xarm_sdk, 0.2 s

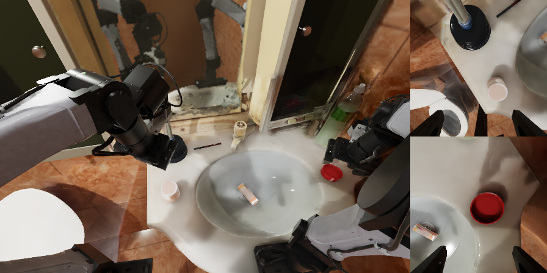R 199 -428 94, 21 -14 -97, -57 -82 -1, 78. L 235 104 178, 31 -5 -95, -43 -90 -10, 80. Camera -51 3 557, 66 -8 -75, -11 -99 0
right.set_servo_cartesian([198.6, -428.3, 94.0, -179.7, -14.6, -34.6])
right.set_gripper_position(723)
left.set_servo_cartesian([235.0, 103.9, 177.7, -174.3, -17.3, -27.2])
left.set_gripper_position(739)

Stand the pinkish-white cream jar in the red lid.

right.set_servo_cartesian([198.5, -428.0, 107.5, -179.7, -15.8, -35.2])
left.set_servo_cartesian([209.4, 82.2, 131.2, -177.7, -0.8, -36.1])
left.set_gripper_position(727)
